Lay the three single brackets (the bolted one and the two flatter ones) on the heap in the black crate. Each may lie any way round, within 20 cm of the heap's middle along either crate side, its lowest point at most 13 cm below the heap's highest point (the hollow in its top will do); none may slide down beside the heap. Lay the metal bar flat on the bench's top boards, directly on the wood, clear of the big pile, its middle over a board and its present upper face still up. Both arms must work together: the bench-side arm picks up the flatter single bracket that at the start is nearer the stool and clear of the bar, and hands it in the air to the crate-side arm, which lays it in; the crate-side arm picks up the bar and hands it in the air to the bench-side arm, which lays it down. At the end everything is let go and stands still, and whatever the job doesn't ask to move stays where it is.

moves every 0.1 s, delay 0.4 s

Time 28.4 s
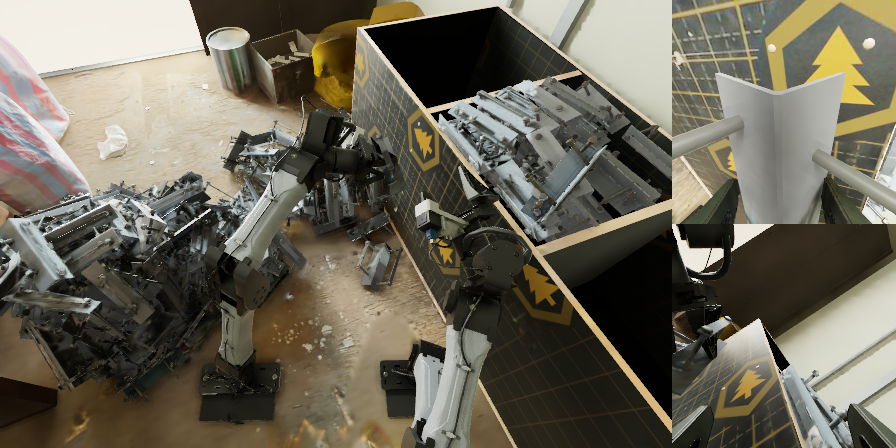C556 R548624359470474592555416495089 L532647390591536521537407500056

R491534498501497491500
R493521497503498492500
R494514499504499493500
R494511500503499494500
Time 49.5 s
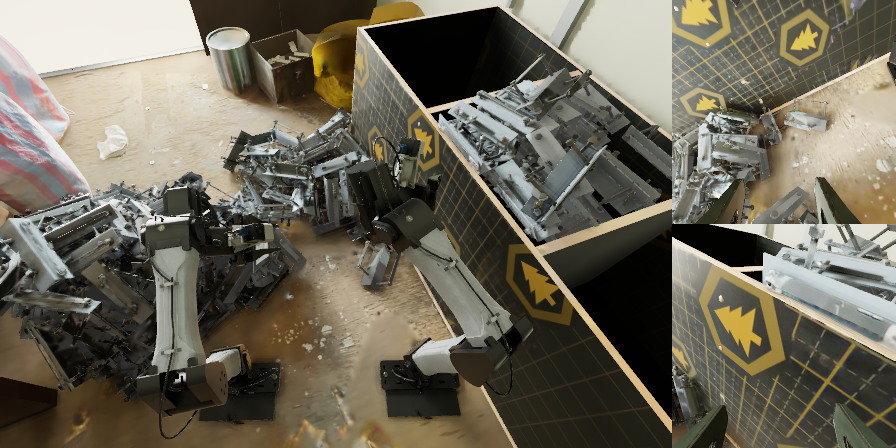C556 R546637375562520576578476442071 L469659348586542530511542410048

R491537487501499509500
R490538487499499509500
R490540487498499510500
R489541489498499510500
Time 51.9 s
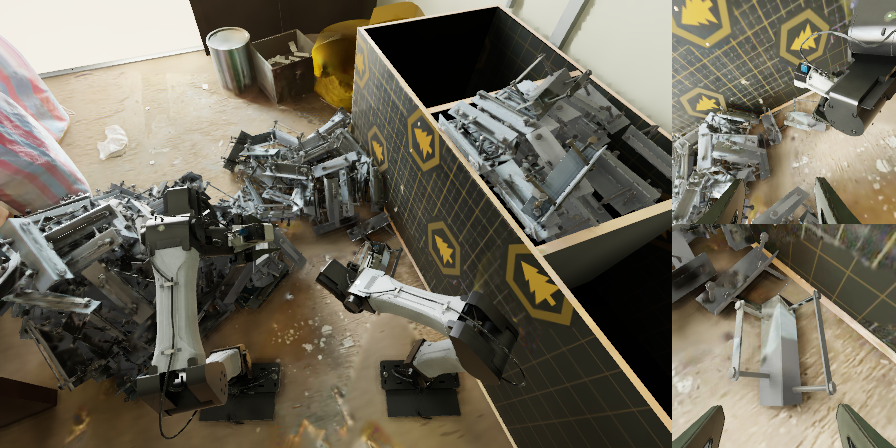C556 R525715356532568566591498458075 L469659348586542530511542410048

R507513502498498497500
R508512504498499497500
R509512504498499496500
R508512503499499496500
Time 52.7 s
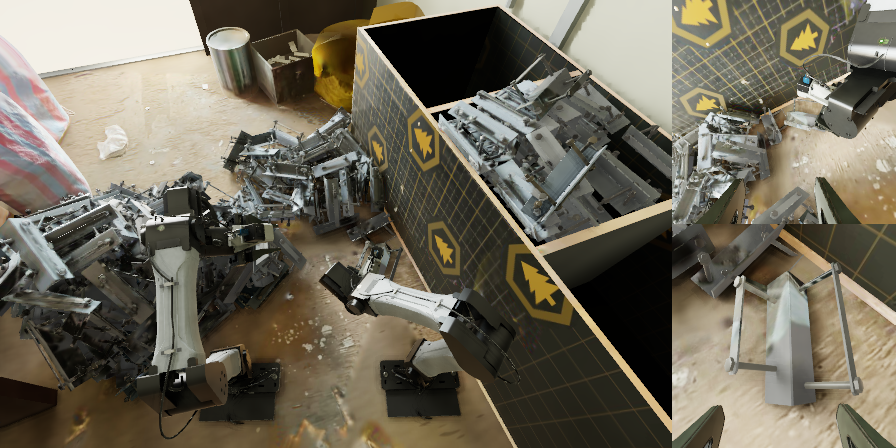C556 R524723357526571565592502460075 L469659348586542530511542410048

R507506499499499497500
R506506498499499497500
R506505498499500497500
R504503499
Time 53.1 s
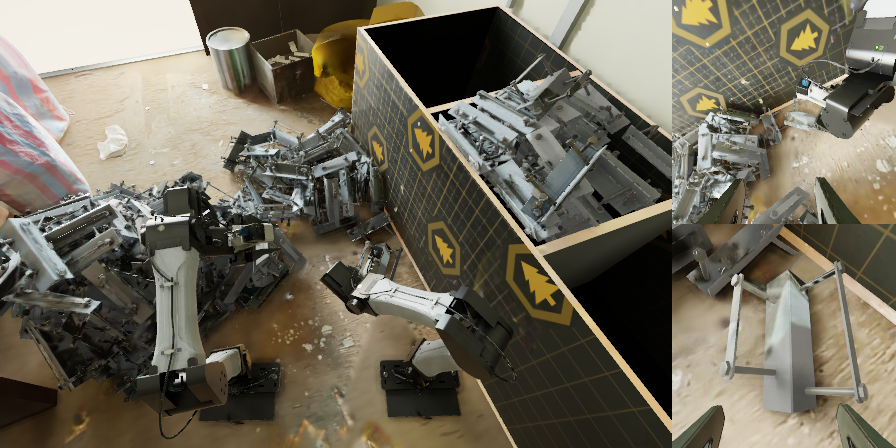C556 R525724358527571565592501461075 L469659348586542530511542410048

R503502500
R503501500
hold
hold
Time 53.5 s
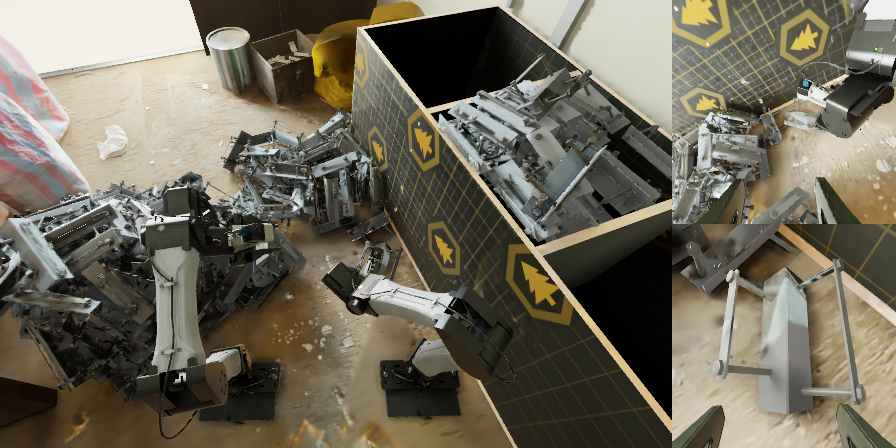C556 R526726357527572564592500461075 L469659348586542530511542410048

hold
R503506506
R506513511
R509520513
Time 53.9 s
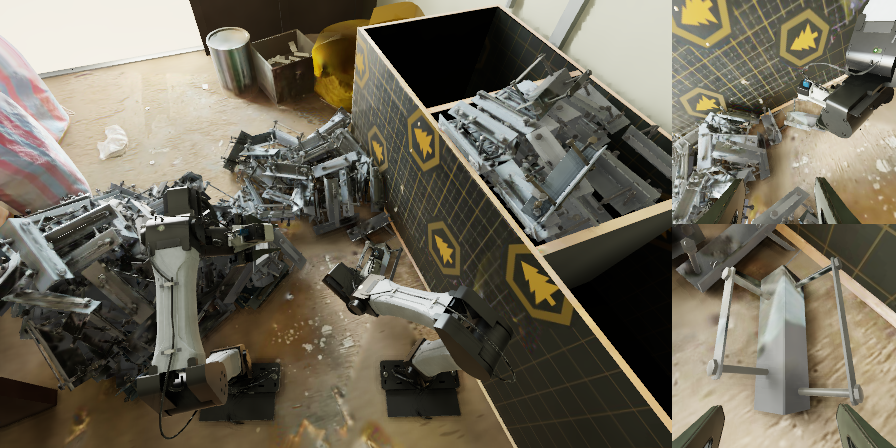C556 R526726357528572564592498461075 L469659348586542530511542410048

R510524512498499497500
R509525512497498498500
R508525512496498498500
R506520510496497498500
R503516507496497499500
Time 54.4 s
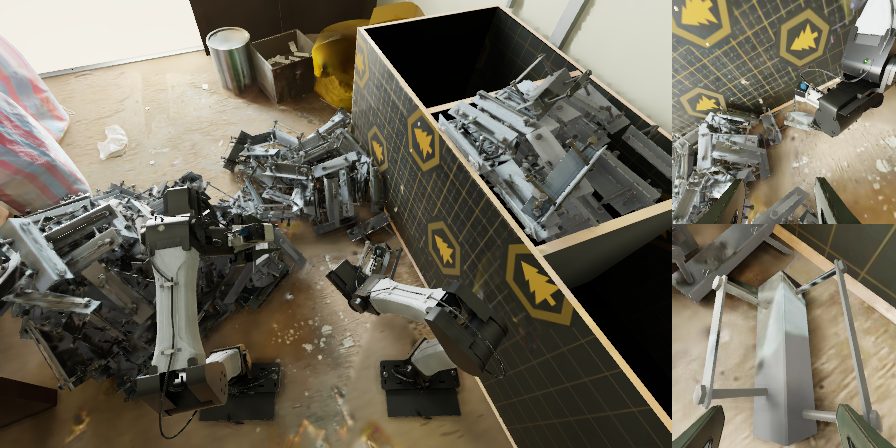C556 R528731362529570566591501459075 L469659348586542530511542410048

R501512504497497499500
R499510504497497500500
R499509504497497500500
R499508504498498501500
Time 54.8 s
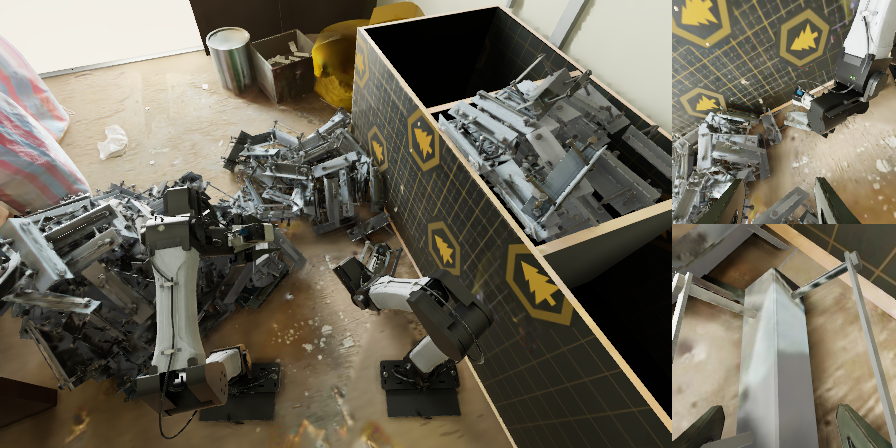C556 R532738367530570565591499458075 L469659348586542530511542410048

R499508501497498501500
R499508498496498500500
R498508496496498500500
R498508496496498500500
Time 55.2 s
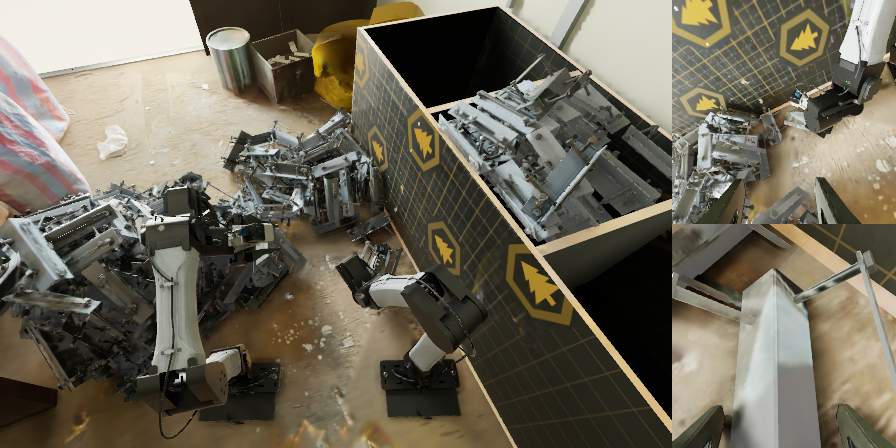C556 R532739369530569566591500459075 L469659348586542530511542410048

R498508496496498500500
R498508496496497500500
R498507496496498500500
R498507496496498500500
R498507495496498500460
R498507496496498500460
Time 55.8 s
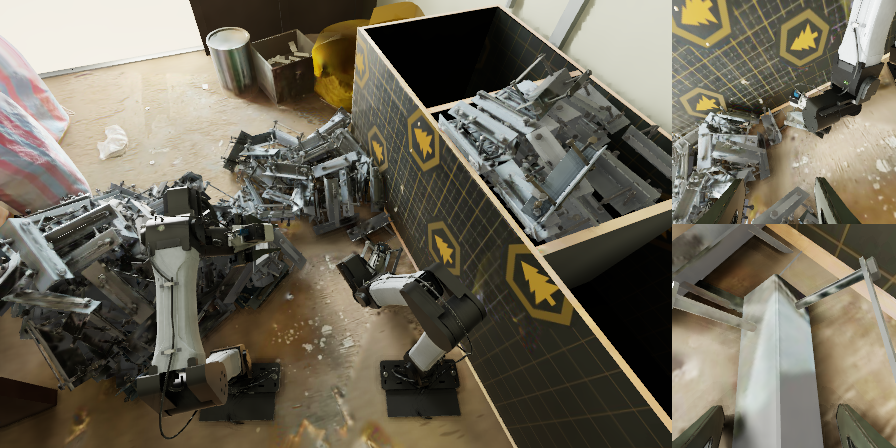C556 R532739370530569566591500459075 L469659348586542530511542410048

R500506496497498500460
R500505496497499500460
R500506496497499500460
R500505496497499500490
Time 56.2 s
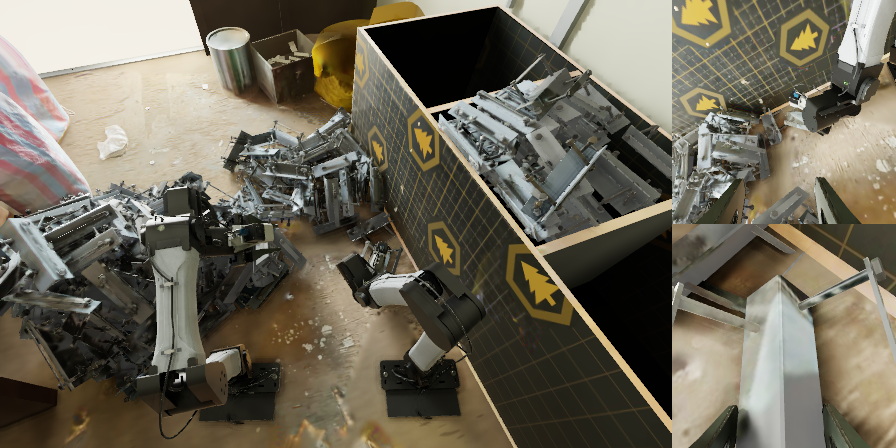C556 R532739370529569566591500459055 L469659348586542530511542410048

R500498496497499500490
R500490496497499500490
R499475497497499500490
R498461499
R494449506504499504490
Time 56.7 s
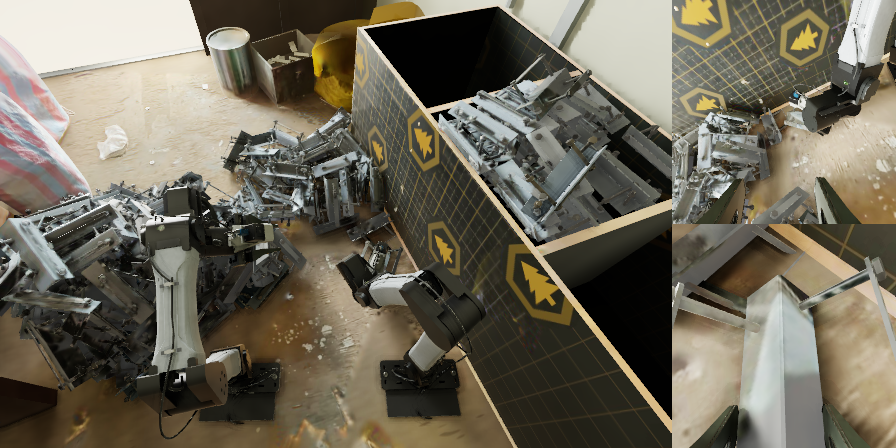C556 R532739370529569566591500459056 L469659348586542530511542410048

R490436515509501507490
R488441522514502507490
R489448527517503507490
R493458524516503505490
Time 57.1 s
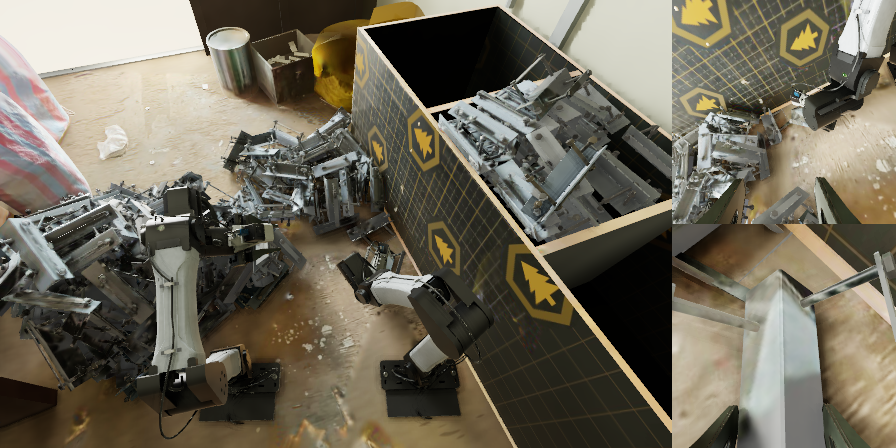C556 R535737363532577555592488463056 L469659348586542530511542410048

R495463521515504505490
R495462521515504504490
R495462521515504504490
R497466519514504503490
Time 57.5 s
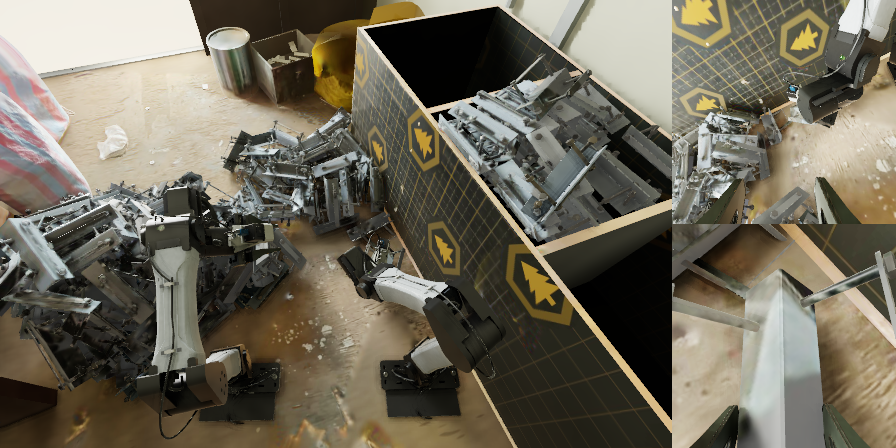C556 R533732364529578555593490465056 L469659348586542530511542410048

R501476512510504501490
R503488506506503500490
R502495503503502500490
R500497502
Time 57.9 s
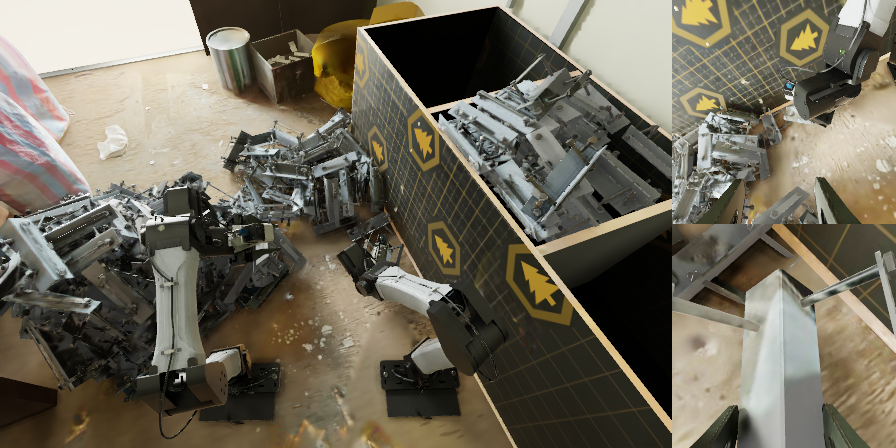C556 R531727367527576559593495464056 L469659348586542530511542410048

R499499502
R499499501
hold
hold
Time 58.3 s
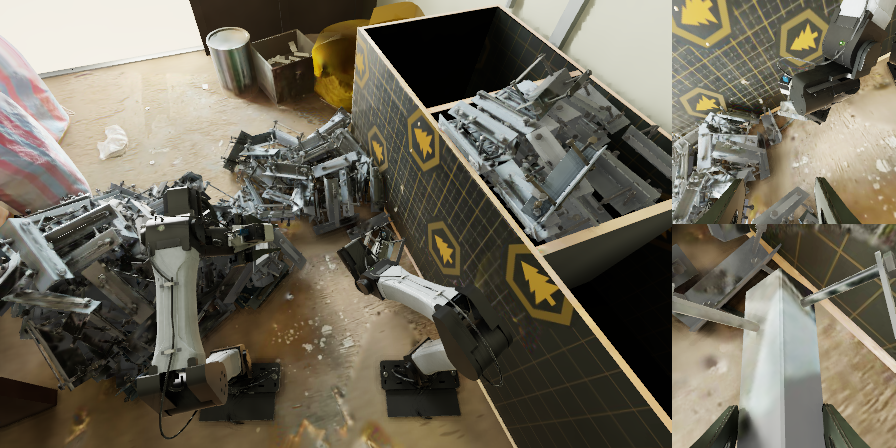C556 R532723369529572563592497462056 L469659348586542530511542410048

hold
R500485501502498499504
R501470502504495497500
R502449504507492495500
R503438504509490491500
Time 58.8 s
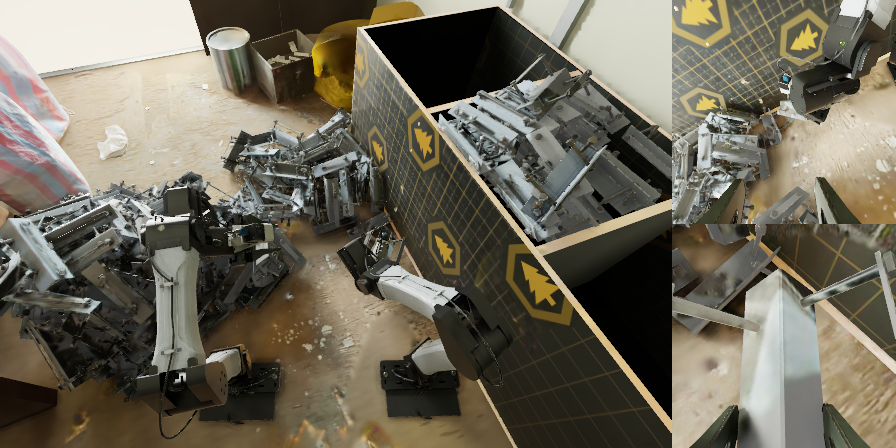C556 R532723369529572563592497461056 L469659348586542530511542410048

R505432504509488489500
R506431503508488487500
R506432502507487486500
R507432503507487486500
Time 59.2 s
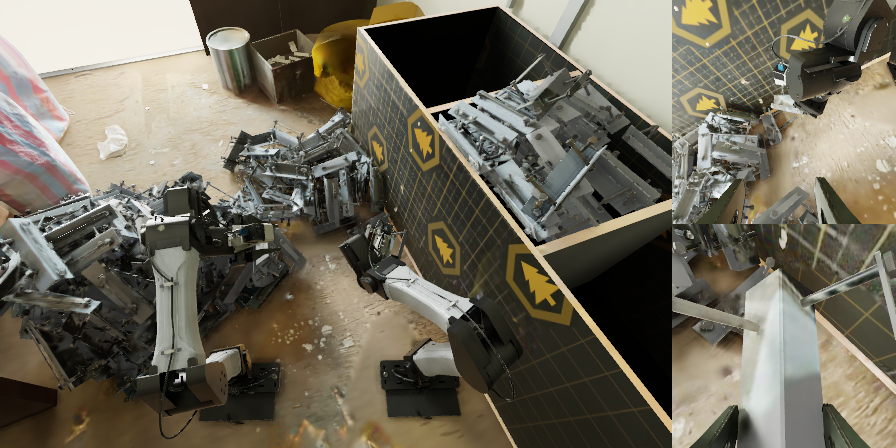C556 R532708370526566570594501465056 L469659348586542530511542410048

R507433504507488485500
R507433504507488485500
R507434505507488486500
R508435505507489486500
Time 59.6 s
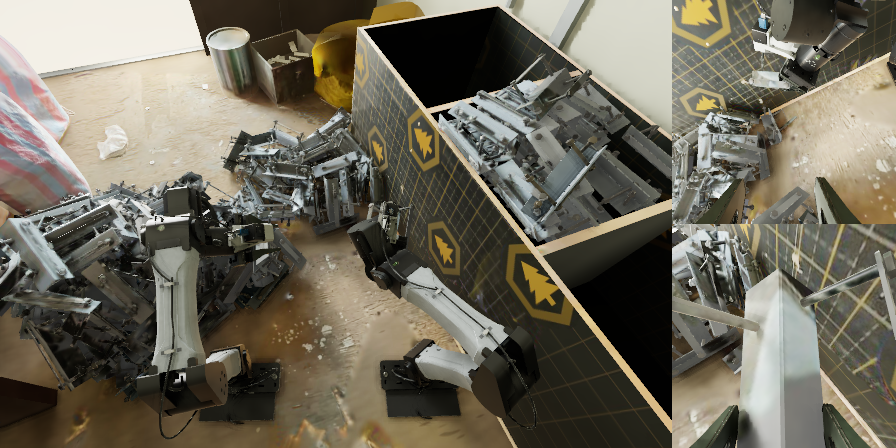C556 R533687371523556579597497474056 L469659348586542530511542410048

R509436506507490487500
R508437506507490488500
R511440510507492490500
R513444514506494492500
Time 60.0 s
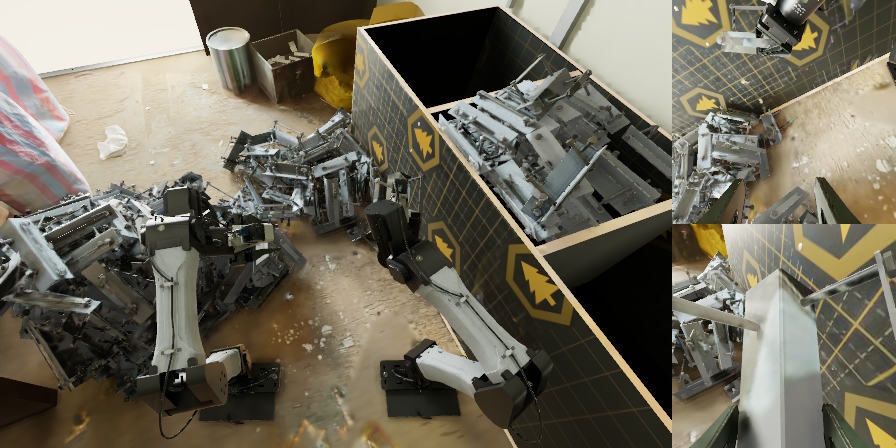C556 R537662373522543588598490480056 L469659348586542530511542410048

R513449519506496494500
R512452523505496496500
R512452526506497498500
R512450528507497500500
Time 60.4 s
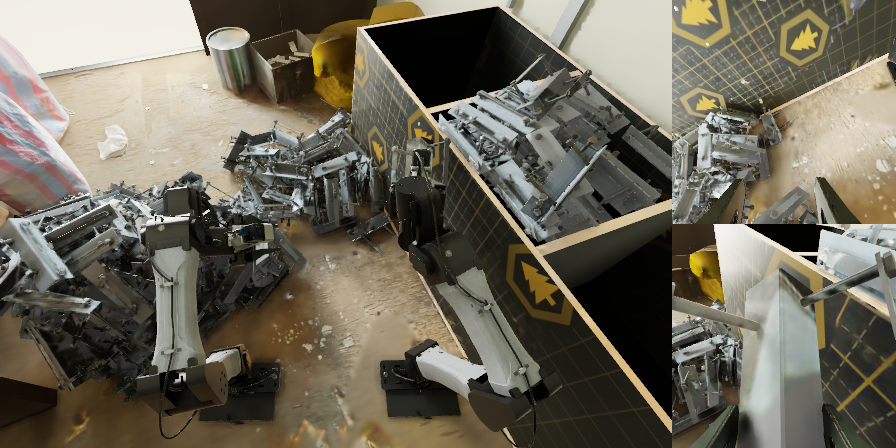C556 R546633374525526593597486478056 L469659348586542530511542410048

R513451529508498501500
R515452529509498501500
R518456530509499500500
R521460530508499499500
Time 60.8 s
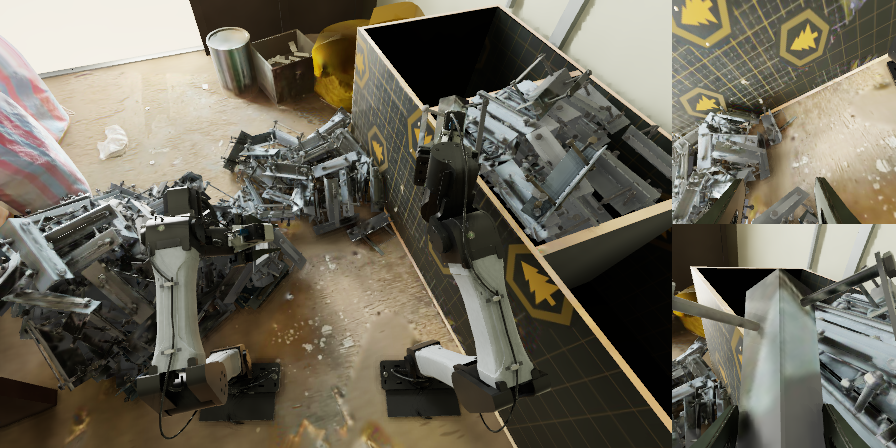C556 R556615379532516594595489470056 L469659348586542530511542410048

R521473531505498499500
R521484532503498499500
R507498529499495499500
R503513532495493501500
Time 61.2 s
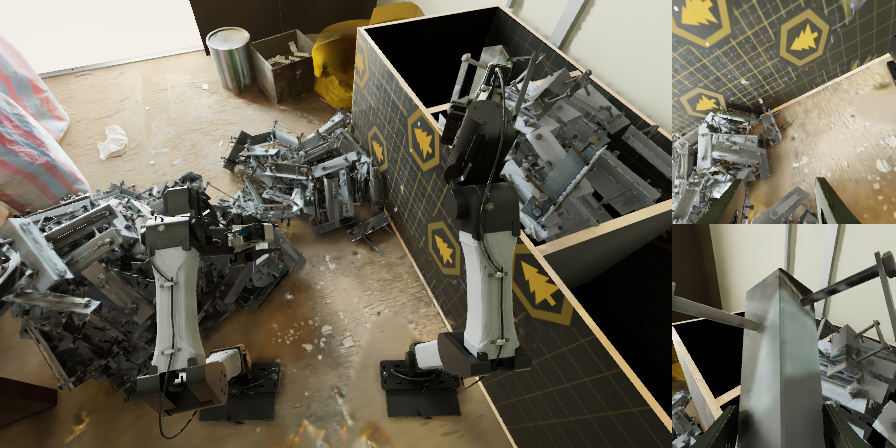C556 R569592384543500590590498457056 L469659348586542530511542410048

R504524534492493503500
R505534537489493505500
R501542537487493506500
R494535533489491505500
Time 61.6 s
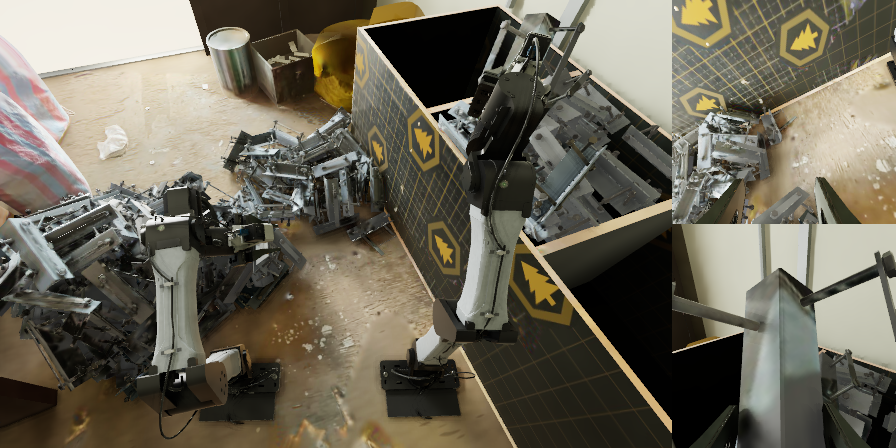C556 R578586388549496587587500451056 L469659348586542530511542410048

R493532529491491505500
R493530526491492505500
R494530525491493505500
R494528526492493504500
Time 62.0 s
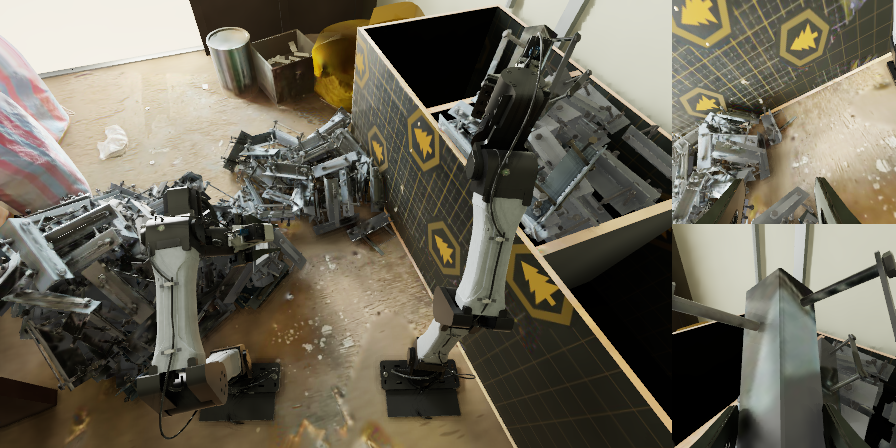C556 R583594393550507586586499450056 L469659348586542530511542410048

R493525525493493504500
R493523522494492504500
R493522520494493504500
R493521520495493503500
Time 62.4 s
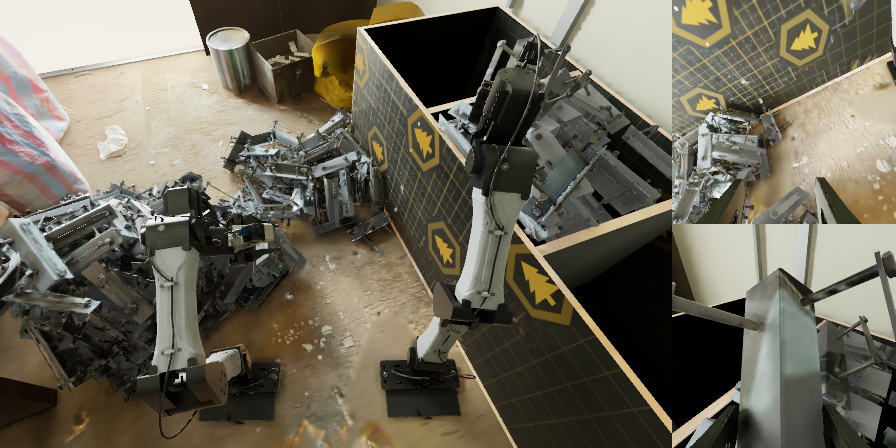C556 R583599396550514586586499450056 L469659348586542530511542410048

R493523521494493503500
R493525522493493503500
R493526523493493504500
R492525523493493503500
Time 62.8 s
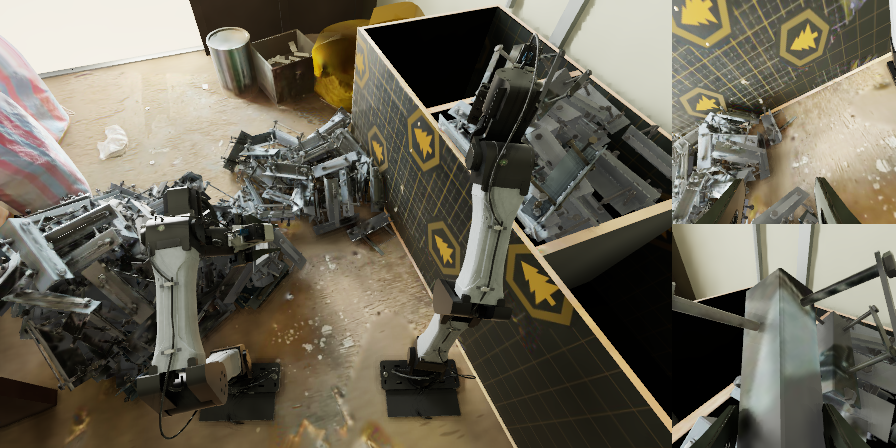C556 R584602397549518585587500450056 L469659348586542530511542410048

R492522522494493503500
R492521521494493503500
R492521521494492503500
R492521521494492503500
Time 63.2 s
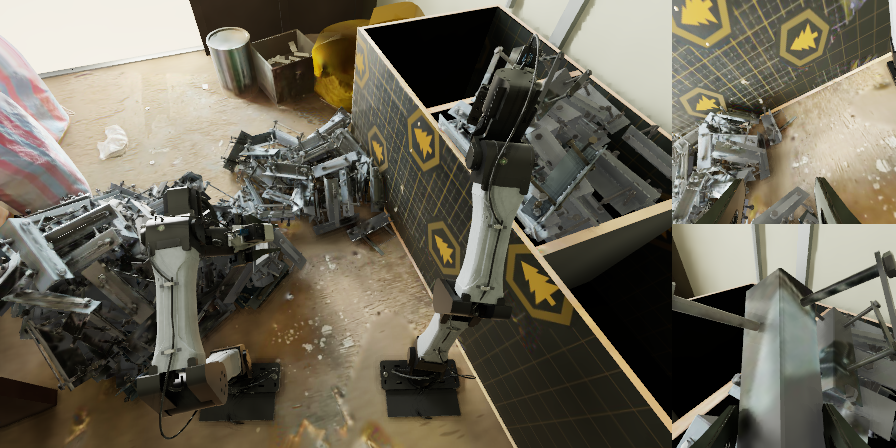C556 R584603398549519585586500450056 L469659348586542530511542410048

R492521521495493503500
R493520520495494502500
R494519517495495502500
R495516514496496502500
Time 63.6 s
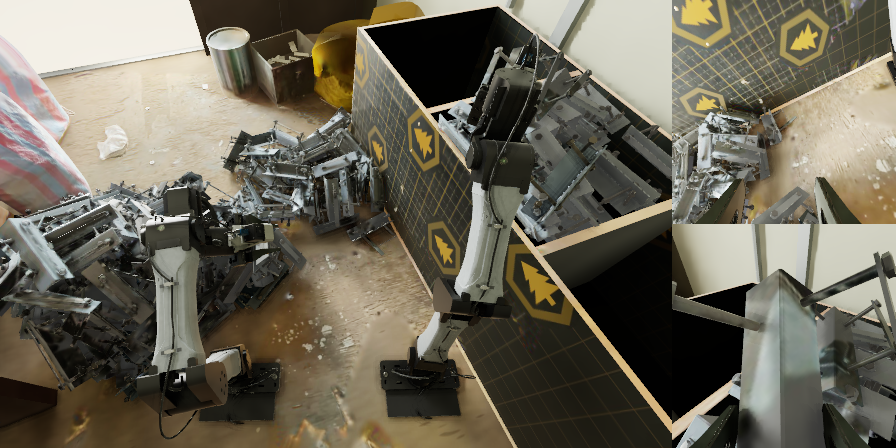C556 R584604398549519585587500450056 L469659348586542530511542410048

R497512509497497501500
R498507504
hold
R501499497500501499504
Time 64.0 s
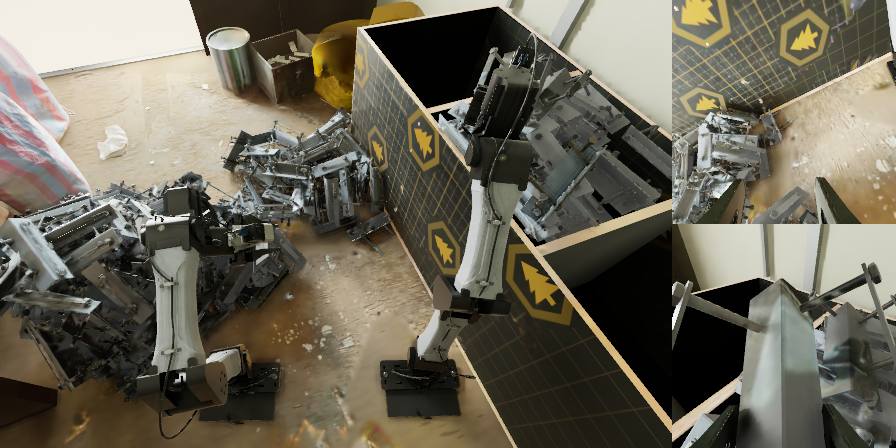C556 R583607402545523587589500454056 L469659348586542530511542410048

R501499496
R500500500500500500504
R500500500500500500504
R500500500500500500504
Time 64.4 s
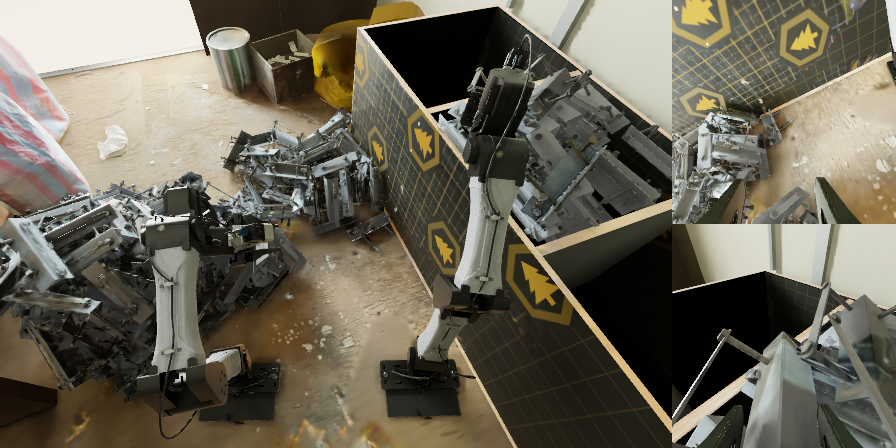C556 R582609404543524587590500456048 L469659348586542530511542410048

R500501500499500500504
R500502500499500500504
R500502500499500500504
R500503500499500500504
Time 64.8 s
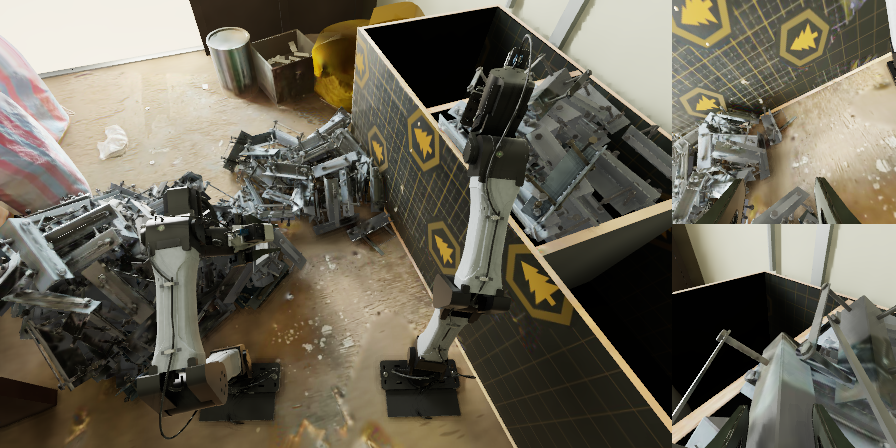C556 R582609404543523587590501456042 L469659348586542530511542410048

R500503501499500500504
R500504501
R500505501498500500504
R501505501
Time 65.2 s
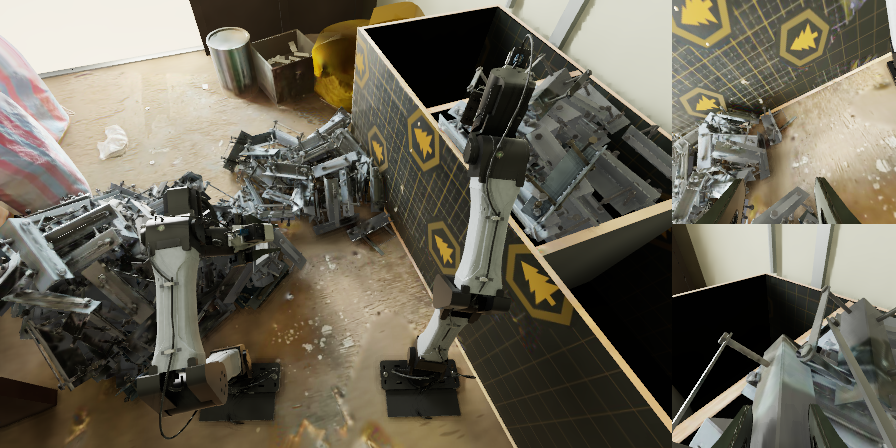C556 R582608404543523588590501456037 L469659348586542530511542410048

R501505501498500500504
R500505502
R500505501498500500504
R501504502
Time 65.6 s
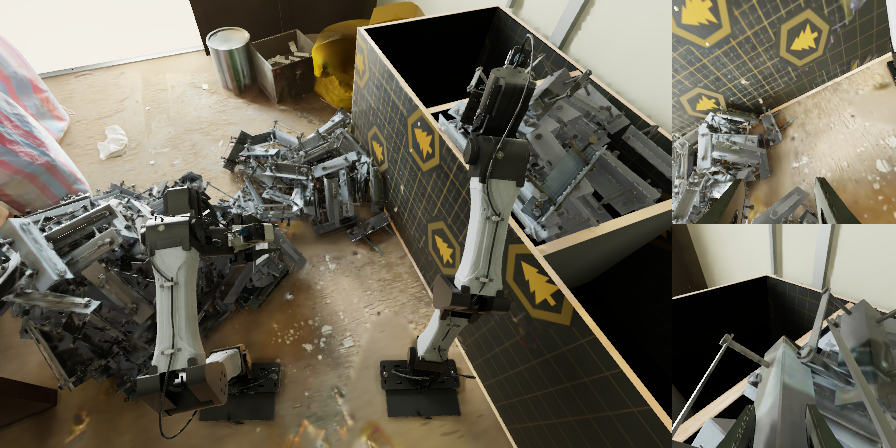C556 R582608404542522588590502456034 L469659348586542530511542410048

R501504502
R501504502499501500504
R501504502
R501505502498501500540
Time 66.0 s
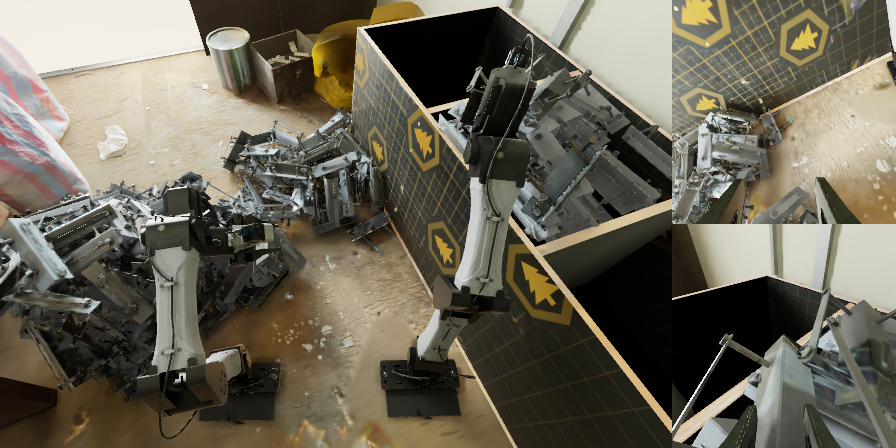C556 R582607404542522588590502457032 L469659348586542530511542410048

R502505502498501500540
R502500503500501500526
R500500500500500500506
R500500500
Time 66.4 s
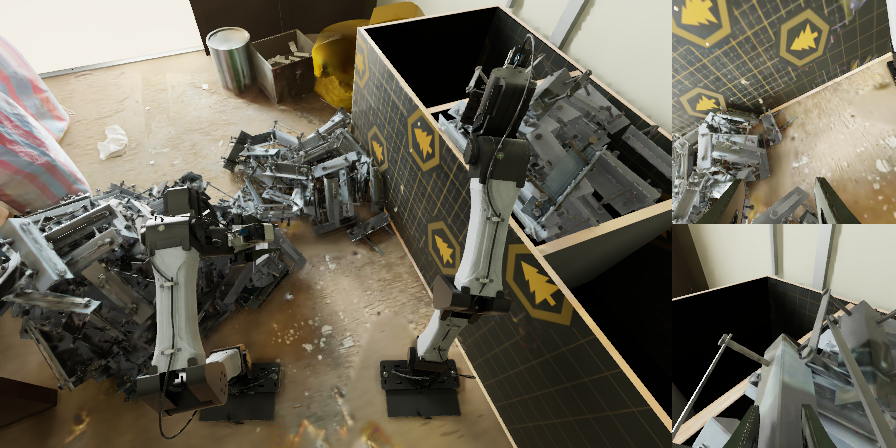C556 R582608403542523588590501457038 L469659348586542530511542410048

hold
R502498500
R502498500
R502498500
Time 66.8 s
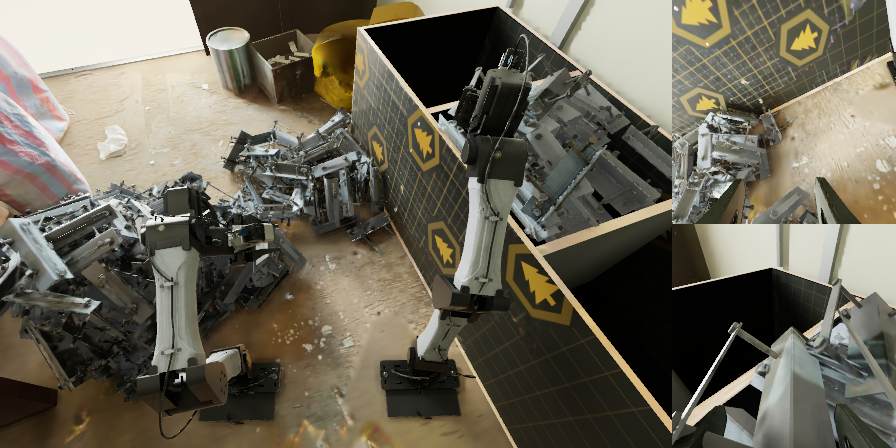C556 R580610404540525588591500459072 L469659348586542530511542410048

R501491500505501499500
R500484499507501498500
R499479498509501498500
R498473495511501497500
R498466494513501496500
